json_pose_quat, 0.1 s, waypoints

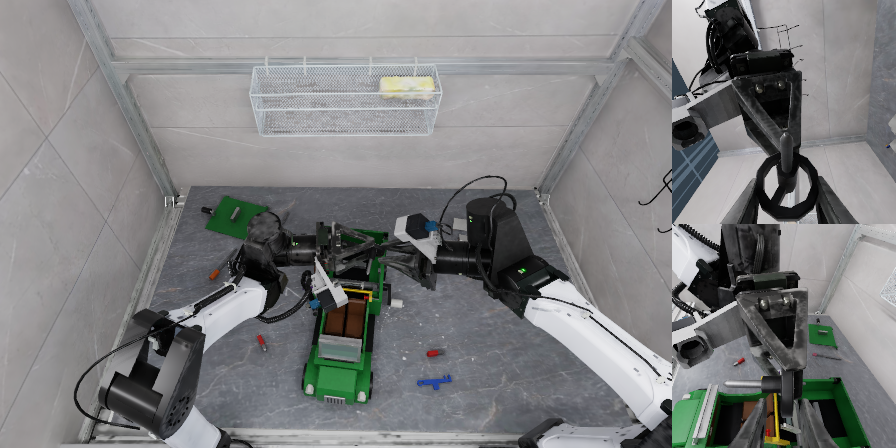R 292 -23 320, 28 91 -30, 95 -23 18, 26. L 305 9 320, 0 -100 8, 19 -8 -98, 41. Camera -111 65 899, 63 0 -78, 0 -100 0
{"right": {"position": [0.292, -0.023, 0.320], "rotation": [0.304, -0.599, -0.539, -0.508], "gripper": 0.026}, "left": {"position": [0.305, 0.009, 0.320], "rotation": [0.069, 0.064, 0.676, -0.731], "gripper": 0.041}}

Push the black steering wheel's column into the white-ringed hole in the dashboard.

{"right": {"position": [0.294, -0.022, 0.322], "rotation": [0.300, -0.595, -0.539, -0.515], "gripper": 0.025}, "left": {"position": [0.306, 0.010, 0.319], "rotation": [0.072, 0.060, 0.676, -0.731], "gripper": 0.000}}
